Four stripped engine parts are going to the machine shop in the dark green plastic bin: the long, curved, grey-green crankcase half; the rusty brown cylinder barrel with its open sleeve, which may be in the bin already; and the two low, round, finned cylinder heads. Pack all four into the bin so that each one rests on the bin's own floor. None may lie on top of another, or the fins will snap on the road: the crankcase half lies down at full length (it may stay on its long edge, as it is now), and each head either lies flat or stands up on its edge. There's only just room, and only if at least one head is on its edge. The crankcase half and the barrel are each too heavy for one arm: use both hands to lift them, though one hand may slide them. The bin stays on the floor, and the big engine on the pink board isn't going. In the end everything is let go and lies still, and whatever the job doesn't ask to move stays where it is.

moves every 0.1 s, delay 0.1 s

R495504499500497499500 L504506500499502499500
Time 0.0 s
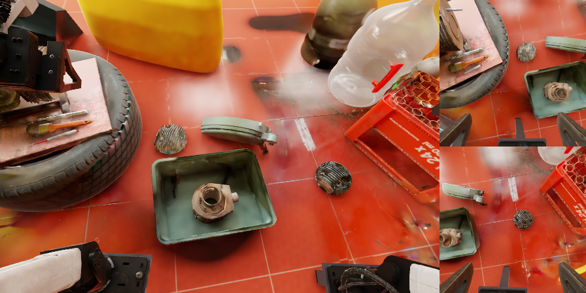C561 R607567308500589545600500499094 L432567314504589545600498496094

R489509498500494498500 L508511499498505499500
R475521496501487496493 L520526499495511497492
R463526493503480493493 L531536499494517495492
R451532491506473490490 L544548499492524492487
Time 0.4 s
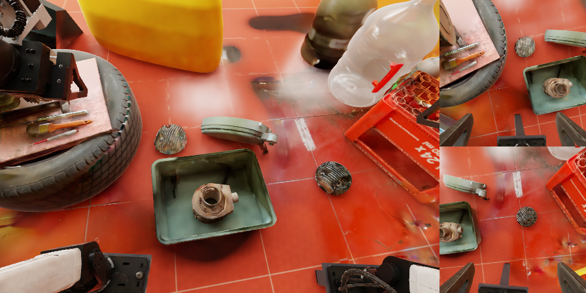C561 R600575306496592540599500510088 L435576313508593537599496490087

R446534493508469488493 L550553499492529491491
R444539496509467488490 L554556500492531489487
R444540499509467488493 L556558501492532488491
R445540501510468488489 L556561502491532487487
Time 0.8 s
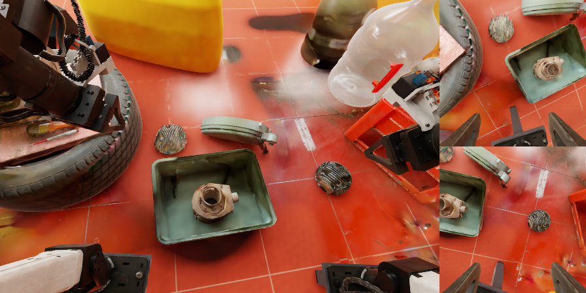C561 R580591299489592537588491547075 L450595311523595519592484464070

R443539502511468489493 L557562502490532487491
R442539502511468490490 L557561501490532486487
R441540503511468490493 L557561500490532486491
R439542504510468490489 L557562498490532485487
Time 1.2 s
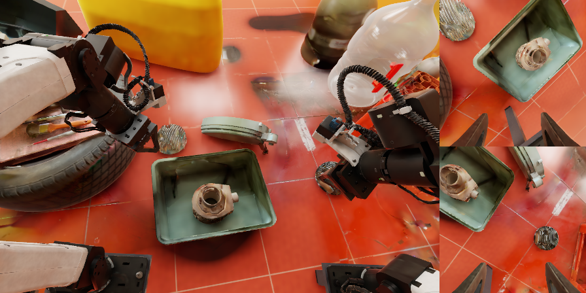C561 R561608295485593535563481576062 L466617311535594494575469442054

R438545503509467490493 L557562497489531485491
R437544503509467491490 L555562495488532484486
R435544502509466492493 L554561494487533484490
R434544501509466493490 L549552499489530484489
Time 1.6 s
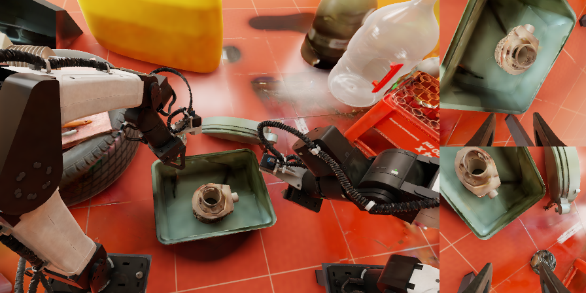C561 R542625292484594530528475592048 L481642308537587467551451429036

R433545500508465493493 L544546501491526484494
R433546499508463493489 L533537498494517487500
R431543501508462493492 L524532495496509490500
R434536504508465496491 L516521494497504493500
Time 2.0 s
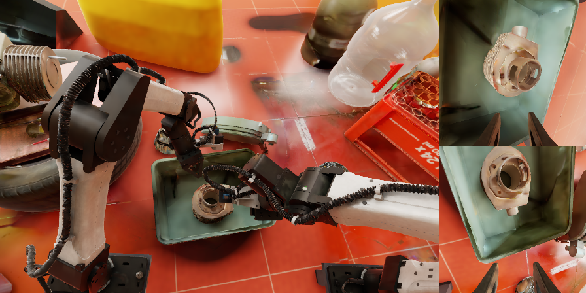C561 R525645288486596525489474596035 L491658309536581454531443423031

R441532504507468498495 L512514496497502494500
R456530503506478499500 L509507495497502495500
R466530501504487501500 L507502494496501496500
R476522501503493502500 L507498494496501496500
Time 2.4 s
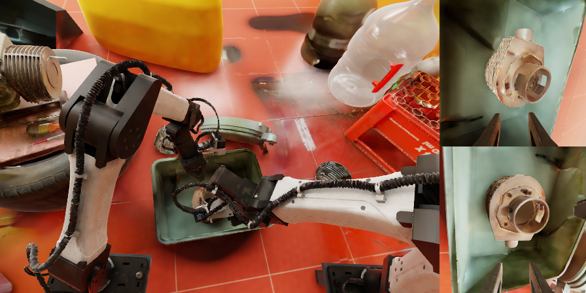C561 R513657288484596524465471589030 L492662310537582455529444422031

R482515502503496502500 L506498493495501496500
R486505503502497503500 L506497492495501497500
R487500503502498503500 L506497492495501497500
R489499502502498502500 L504497492495501498500
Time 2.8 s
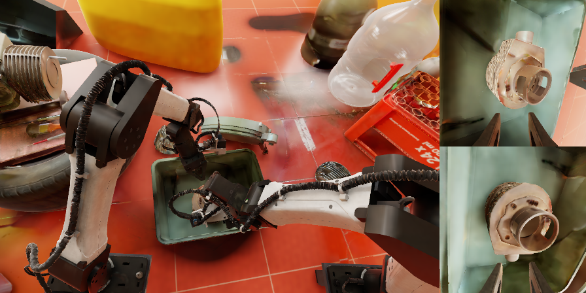C561 R511661288482595525464470588030 L493662310538581455527444422031

R491500501 L502497493495501498500
R493500501 L500497493496500500500
R493500500 L498498494496500501500
R494500500 L498498495
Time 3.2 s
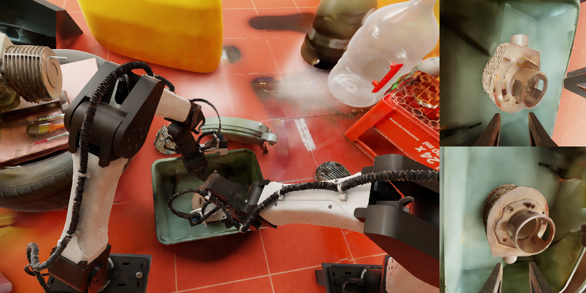C561 R509661289481595525464469588030 L494662309540579453526441423031

R496500500 L498499497
L499500498
hold
hold
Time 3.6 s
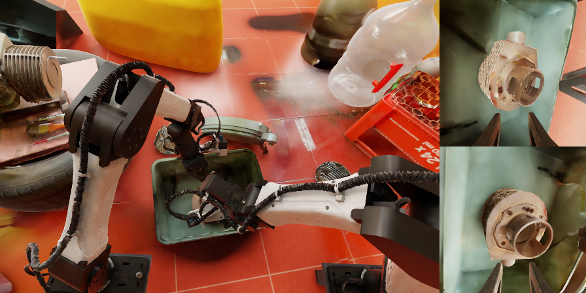C561 R508661288480595525463469587030 L494662308539578451526440424031

hold
R498508501500503500500 L505506494501501500500
R495515501500505500500 L510511489
R495515500500505500500 L509512489
R496514502500505500500 L508516490
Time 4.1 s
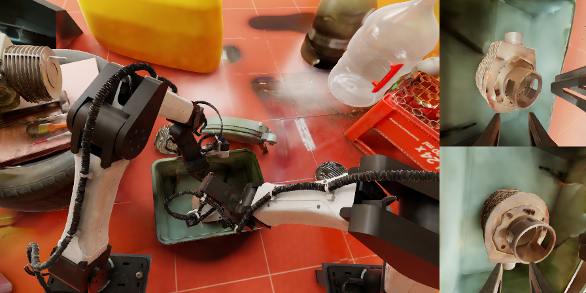C561 R508665288482595525463469588030 L496662306537578450524440424031

R495510504500504501500 L506518494
R495510506500504502500 L506518495
R497507504500503502500 L505514497
R499506504500503501500 L506513498
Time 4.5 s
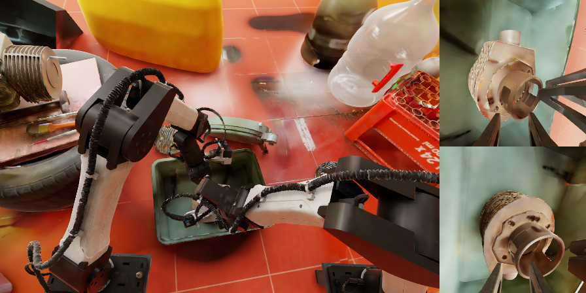C561 R506669289482595526464469588030 L497666303537578449524439424031

R499506505500503501500 L505512499502498499500
R499507505500503501500 L505513498
R500508505500503501500 L504513496
R500508505500503501500 L504513496
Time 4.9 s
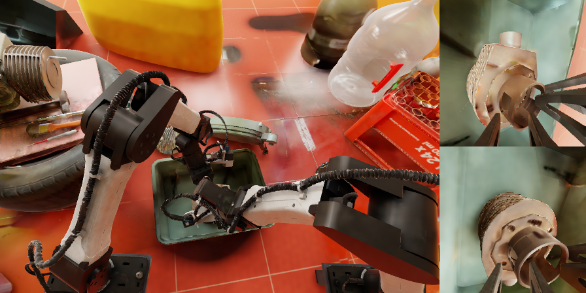C561 R505671289482595526464469588030 L498668302537578449524439424031

R499506505500503501500 L504511497
R500503505500503501500 L503509499502498499500
R500501504500503501500 L502507500502498499500
R501500504500503501500 L501506501502498499500
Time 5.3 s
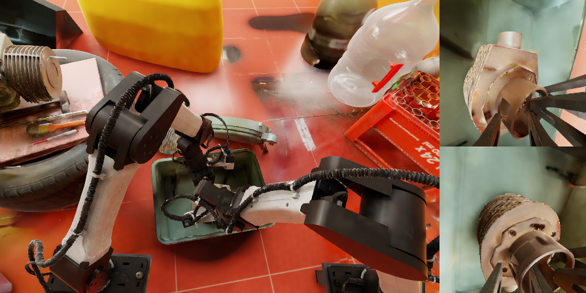C561 R505672290482595526464469588030 L499669301537578449524439424031

R502500503 L501506501
R502500503500503501500 L501506500
R502501502 L501505500
R503501502 L501503501
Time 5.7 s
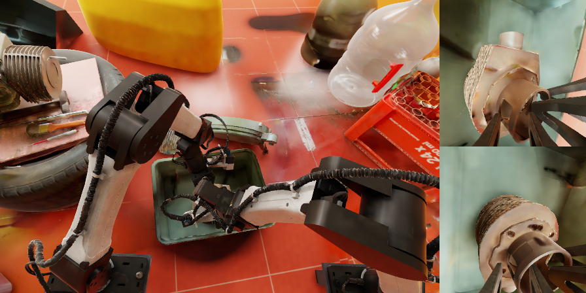C561 R504672290481595527465468588030 L499671301538578450524440424031

R503501501 L501501502
R504501501
R504501501
R504501500
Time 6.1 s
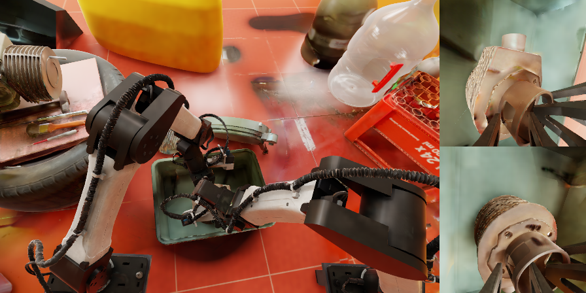C561 R504672290481594527466468589030 L499671301538579451525441423031

R503501499
R503501498
R502501498
R502501498
hold
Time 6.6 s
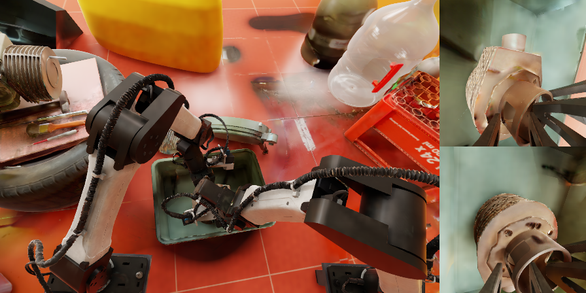C561 R505672290481595527466468589030 L499671301538579451525441423031

hold
hold
hold
hold
R500500500500500500488 L500500499499500500487
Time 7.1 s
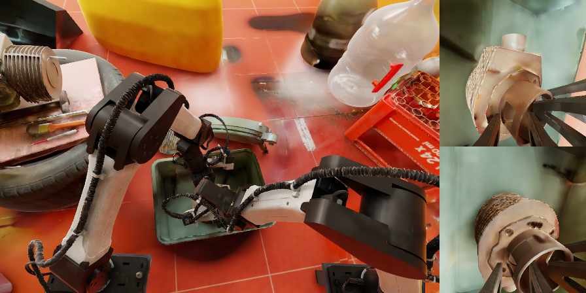C561 R505672290482595527466468589030 L499671301538579451525441423031

R500500500500500500488 L500500499499500500487
R500500500500500500493 L500500500499500500493
hold
hold
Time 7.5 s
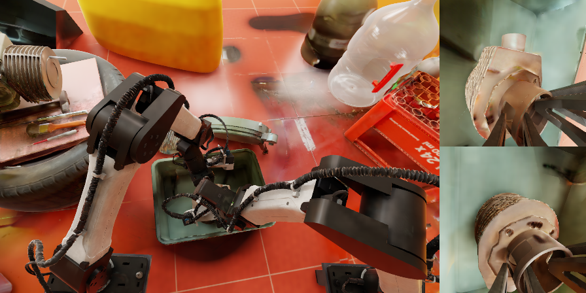C561 R505672290482595527466468589018 L499671301538578451525440424019

hold
R500500500500500500482 L500498501500500500481
R500500500500500500482 L500498501500500500481
R500500499499500499485 L499500503502500501490
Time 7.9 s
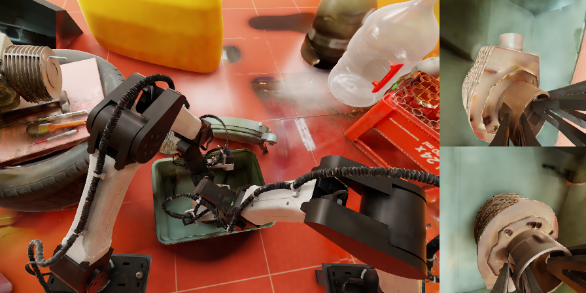C561 R505672290481595527466468589015 L500671301539577450525439425011

R500500499499500500485 L499500503502501500490
R500500499499500500485 L499500503502501500490
L499500502
L500500502
L499500502
L499500502
L499500502
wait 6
R514508475488496492490 L506500539517500497490
R528517449476492484490 L513501576533498493490
R520507455476492487490 L517491574532498491490
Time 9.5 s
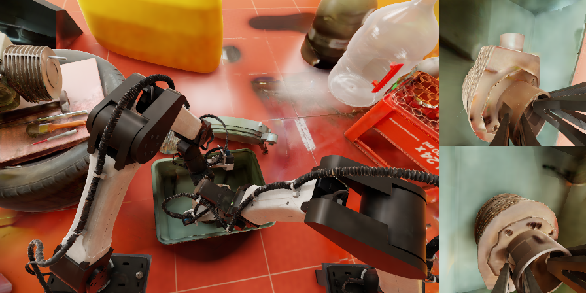C561 R504672290481595524466470589010 L500671301539577450525439425011

R515498463478493489490 L519482571531498490490
R510492466480492491490 L520476570530498488490
R504486469481492493491 L522471569529498487490
R499481472483491495491 L523467567528497486490
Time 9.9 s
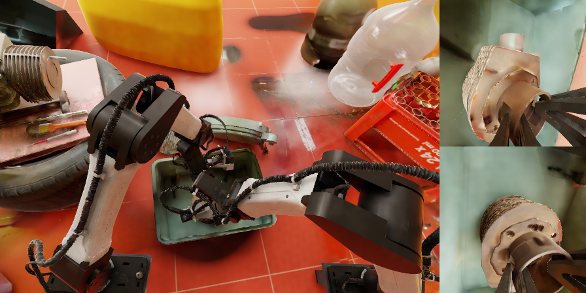C561 R504671290484597518466478592009 L500671301539578450525439425011

R493475475483490497491 L525462565526497485490
R488470477486490501491 L525458562524497484490
R481465478488490505491 L525455558522497484490
R485463477490490507491 L531448556521497483490
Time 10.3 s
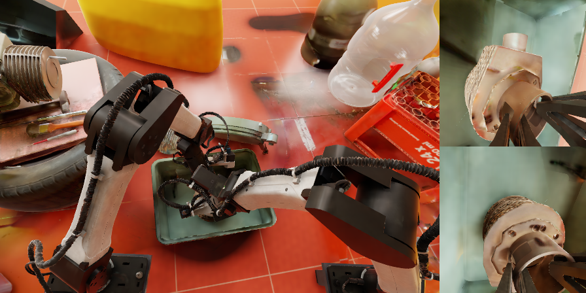C561 R505670292488598515466482592009 L500670303540579453524442423010

R489459477490490507491 L538441556520496481490
R499456477490490509492 L550434554520496480490
R510452476491490509492 L563427552519496479490
R520457474490490509492 L570440546515496480490
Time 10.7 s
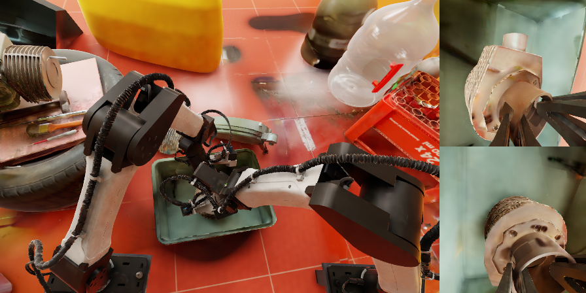C561 R509668292488598515467482593009 L504667304539581455524444420010

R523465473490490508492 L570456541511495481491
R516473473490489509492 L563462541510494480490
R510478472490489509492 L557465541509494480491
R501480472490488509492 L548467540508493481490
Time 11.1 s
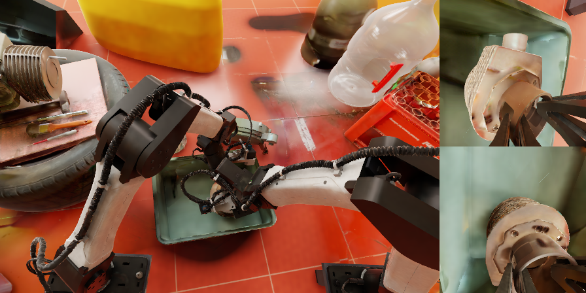C561 R521665292489598515469482593008 L516664304538581456521446418010

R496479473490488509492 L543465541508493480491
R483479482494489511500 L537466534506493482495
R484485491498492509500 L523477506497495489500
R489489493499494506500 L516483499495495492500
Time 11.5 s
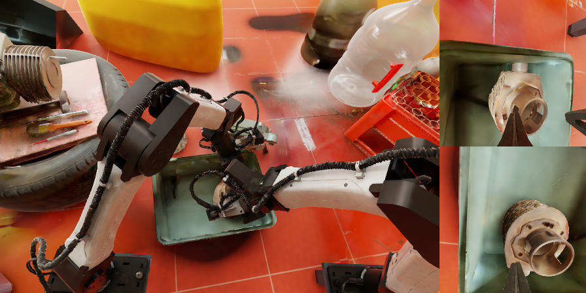C561 R522662286486599505464490593000 L523660315549581467517454413000

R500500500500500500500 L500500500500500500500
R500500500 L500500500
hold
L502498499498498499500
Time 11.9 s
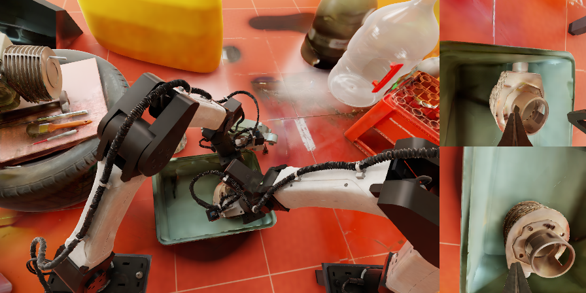C561 R522662286486599505465490593000 L523660316548582468515456411000

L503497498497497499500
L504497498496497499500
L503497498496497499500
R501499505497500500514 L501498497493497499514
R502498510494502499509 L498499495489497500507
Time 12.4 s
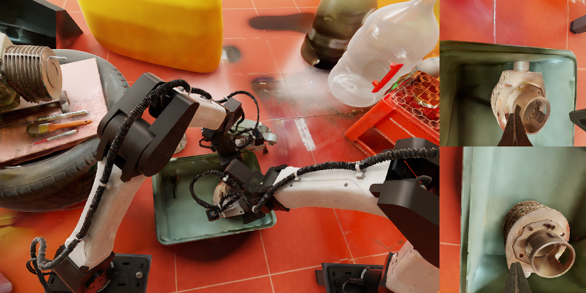C561 R522662286486599505465490593003 L523660316548582468515456412003

R502498516488504498519 L492502491479498501512
R504498519482505497512 L485507487470499503507
R507502513483503497509 L479512483465499504515
R509504503486500497500 L476512477464499505509
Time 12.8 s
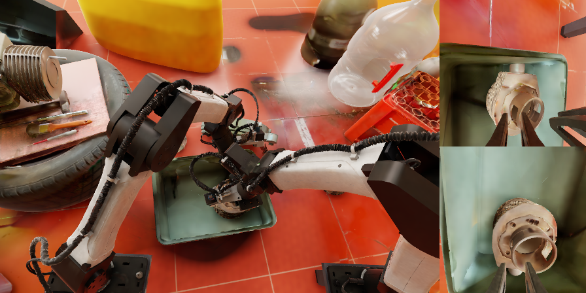C561 R522661297486599499473497596022 L522661317547576455517442420019

R509504491489497497500 L478508474472500504500
R505503489491496498500 L483505475480501502500
R501501490493496499500 L488502479487501500500
R499501492494497500500 L492502485490500500500
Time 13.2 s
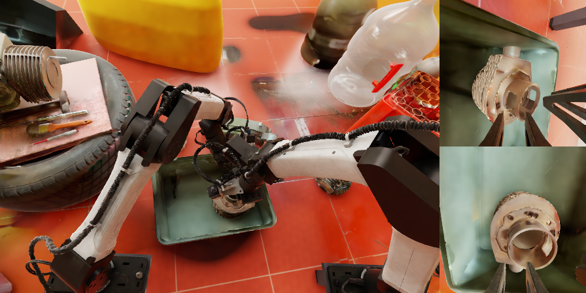C561 R524662296489599494473502596023 L517663314545569443519430431023

R499501493494497500500 L493504487491499500500
R499501492494497501500 L493504488492499500500
R500501494495498500500 L493504488492499500500
R501500496497499500500 L493505488492499501500
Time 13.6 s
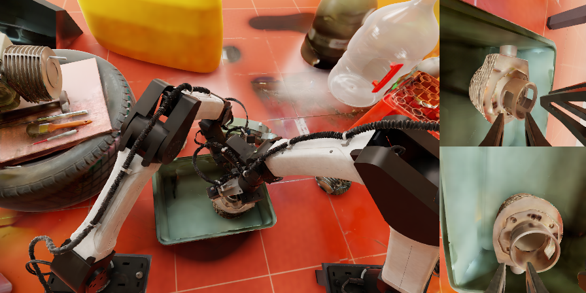C561 R524662295489599491471506595023 L517663313545568442518429431023

L493505489493499501500
L495505491494499501500
L497503494496500501500
L499501498
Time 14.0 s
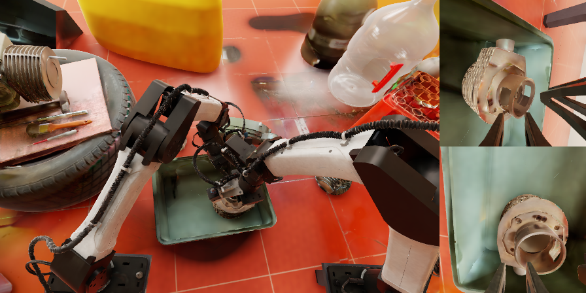C561 R524662294489599489470508595023 L516664310545564438520425436023

hold
L501498502
L502498503
L502499503
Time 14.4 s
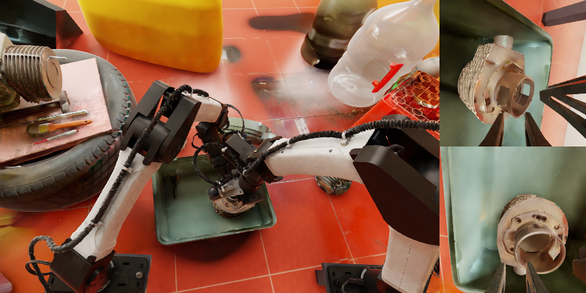C561 R524662294489599489470508595023 L515664310545564437520425437023

L502499503
L502499503
L502499503
L501499502
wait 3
R501508501501498500500 L502506497503501501500
R501515502501497500500 L503510495504503501500
R501516503501496500500 L503512495504503501500
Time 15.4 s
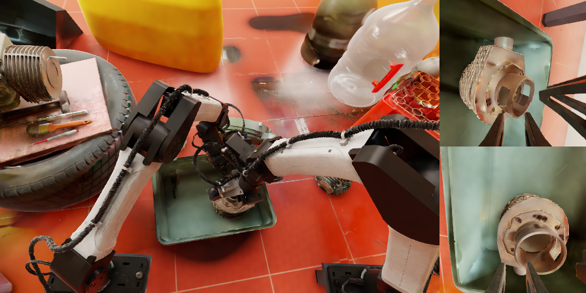C561 R524664294490599488470509595023 L515664310545564438519425437023

R499515504502497501500 L504514494504502501500
R496512505503497503500 L504515492504502501500
R494510505503498503500 L504516490503502502500
R495508504503498503500 L504513494503501502500
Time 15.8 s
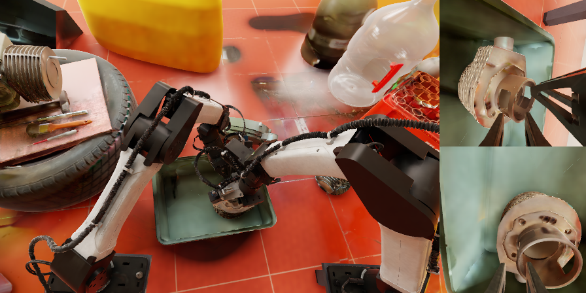C561 R525668294491599487468509594023 L516666308544564438518425436023

R496508502502499502500 L504512495503501501500
R496508502502499502500 L504513495503500502500
R496510501 L504515493502500502500
R496511501 L505515492
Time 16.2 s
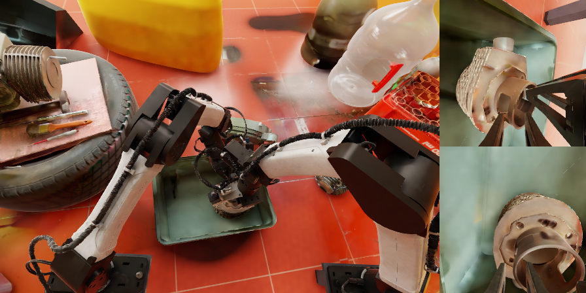C561 R525671294491599487468509594023 L517667308544565438518426435023

R496508501502499502500 L504513494
R496504501502499502500 L502512495
R497502500 L501511496
R497502500 L500511496
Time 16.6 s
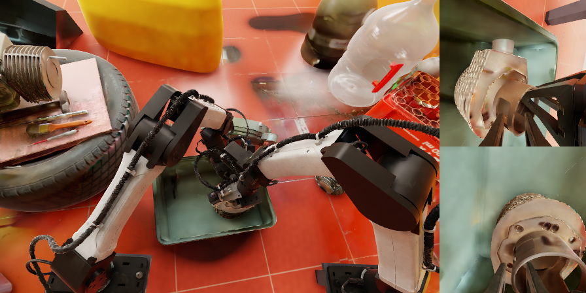C561 R524672294490599488468509594023 L518668307544565439518427435023

R497502500 L500511495
R497502500 L500509496
R498502499 L500506498
R500502499 L500504500
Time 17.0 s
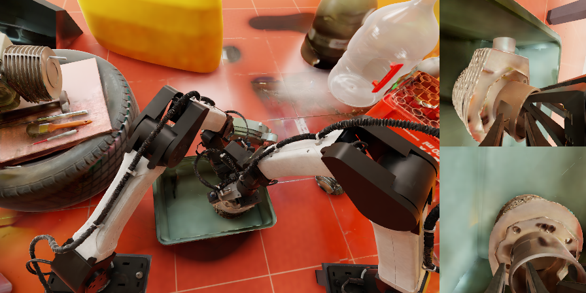C561 R523672295489599489468507595023 L519670306544566439519427435023

R502502498 L499502501
R503502497 L498501500
R503502497 L498501499
R501501498
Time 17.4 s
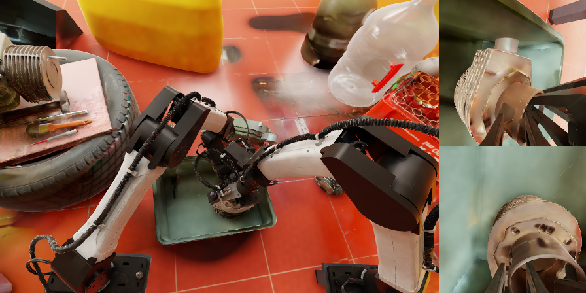C561 R524672295489599489468507595023 L518671306543567439519427434023

hold
hold
hold
R500500499500499500489 L500499501500500500489
R500500499500499500489 L500499501500500500489
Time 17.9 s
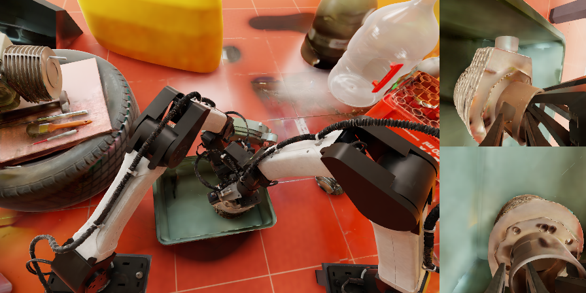C561 R524672295489599489468507594018 L518671306543567439519427434019

R500500499500500500493 L500499500500500500493
hold
hold
hold
R501500501500502499487 L500499501501500500487
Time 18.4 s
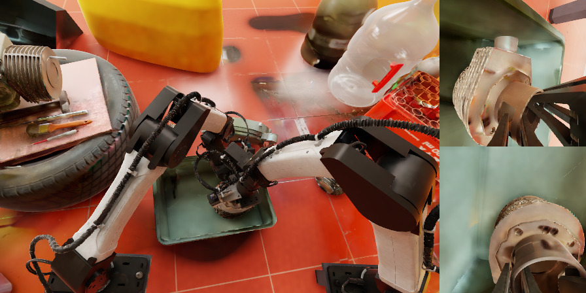C561 R524673294489599489466507594013 L518671306543566439519427434013

R501500501500502499487 L500499501501500500487
R501500502500504499491 L499500502502501500491
R501500502500504499491 L499500502502501499491
R501500502500504499491 L499500502502501499491
R501500502500504499491
R501500502500504499491
R501500502500504499491
R501500502500504499491
R501500502500504499491
R501500502500504499491
R501500502500504499491
R501500502500504499491
R521497461484499491491 L508487534513498492491
R542493421467495483491 L517473567524494484491
R538487425469495485491 L520465564523494483491
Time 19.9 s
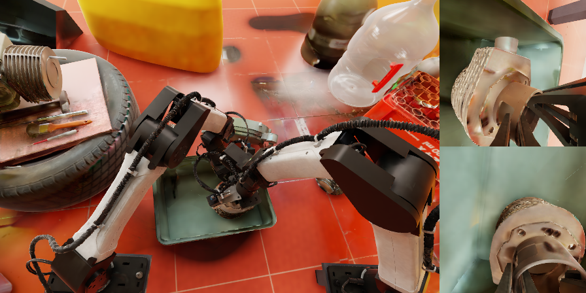C561 R523672294489599488464507593009 L519670305543566439520427435009

R534482430470496487491 L521456561522494482491
R531476433471496489491 L522448560521494481491
R527472435472495490491 L524440560520493480491
R524468436472495492491 L525435558519493478491
R521465438473495493491 L526430557518493477491
R518462439474495494491 L527424556517492476491
R515459441474495496491 L528419554516492475491
R513455442475495497491 L528415552514491475491
R511453442475495498491 L528411550512490474491
R513454434474495498492 L531411545512490474491
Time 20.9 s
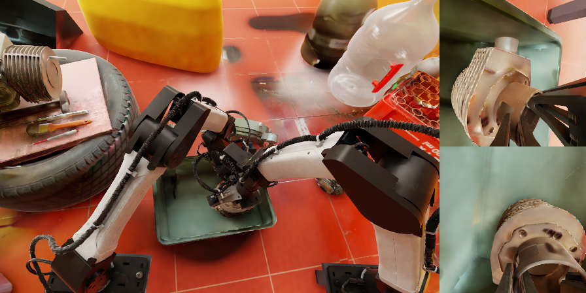C561 R524671294490599489464506593009 L519669306543567440517428432009

R515455426473495497492 L534412539511490473491
R513460424474496498492 L535416534510490474491
R512465424474496499492 L536420532509490474491
R511468427475496499492 L535424534509489474491
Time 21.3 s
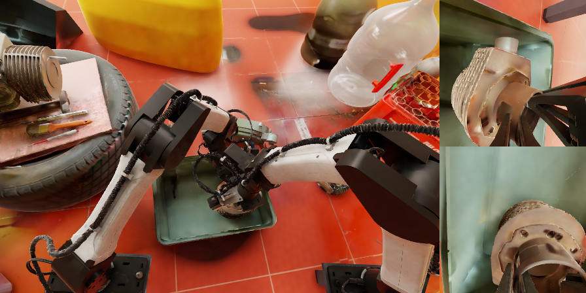C561 R524668290490599489464507593008 L520666302543567439514429431009

R510469431475496500492 L534425538508488474491
R508469436476495500492 L532425542508488474491
R508468440476495501492 L532424546508488475491
R508468442476495501492 L531424548508487475491
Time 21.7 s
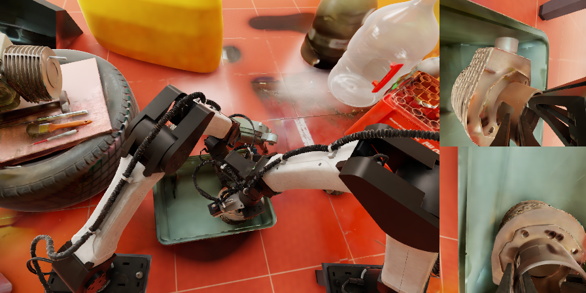C561 R525668287491599488465508593008 L521666299543567439512429431009

R508468443476495501492 L531424548508487475491
R507468444476495501492 L530424549508487475491
R507468444476495501492 L530424549508487475491
R507468444476495501492 L530424549508488475491
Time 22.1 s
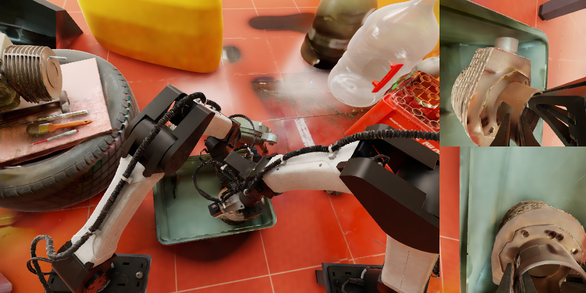C561 R525668286491599488465508593008 L521666299543567439512429431009

R507468444476495501492 L530424549508488475491
R507468444476495501492 L530424549508488475491
R507468444476495501492 L531424549508488475491
R511469436471495500492 L531431553507487476491
R516469428467495500492 L531437557507486478491
R518473425463495501492 L530442555504486481491
R521477422459496502492 L530447552501485483491
R523483420459496501492 L531451554502485482491
R523488418459496499492 L531454555504485480491
R522490418460496497492 L530455555505485479491
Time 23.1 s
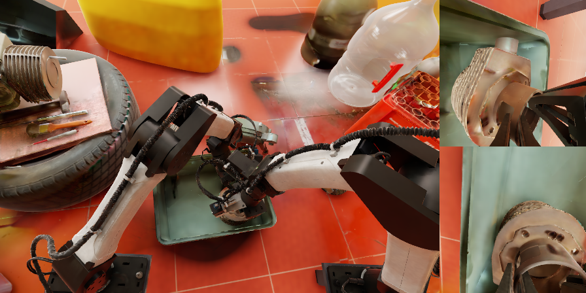C561 R526669286488598486465509593008 L522667298541567438514428432009

R522492419461495497492 L530456557505485478491
R522492425464495496492 L529458554505486480491
R521491431467496496492 L528459551505487481491
R517491439471496497492 L526463545504488483491
